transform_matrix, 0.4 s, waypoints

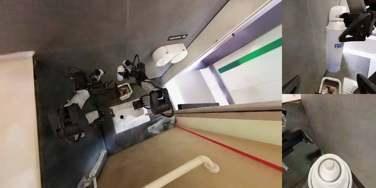R 297 -70 833, 57 80 -19, 78 -60 -17, 53. L 278 43 811, 32 -92 -24, -94 -34 3, 94. Camera -62 -25 1435, 19 -23 -95, -32 -94 16
right matrix: 0.248 0.781 0.573 0.297 0.056 -0.603 0.796 -0.070 0.967 -0.165 -0.193 0.833; gripper: 0.053
left matrix: 0.112 -0.940 0.322 0.278 -0.217 -0.340 -0.915 0.043 0.970 0.033 -0.242 0.811; gripper: 0.094

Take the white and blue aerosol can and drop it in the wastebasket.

right matrix: 0.177 0.804 0.568 0.295 0.039 -0.582 0.812 -0.063 0.983 -0.122 -0.134 0.846; gripper: 0.012
left matrix: 0.022 -0.963 0.268 0.273 -0.176 -0.268 -0.947 0.036 0.984 -0.026 -0.176 0.822
